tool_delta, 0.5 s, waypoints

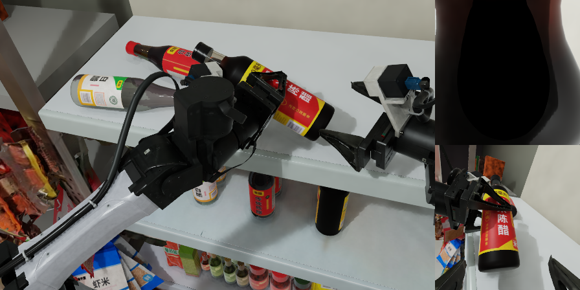R 147 404 452, -74 5 68, 64 -26 72, 91. L 45 411 519, 56 12 82, 39 -91 -13, 64. Camera 867, -8 71 70, 99 11 0

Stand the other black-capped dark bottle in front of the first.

R548503494505504507501 L502520411481502510459
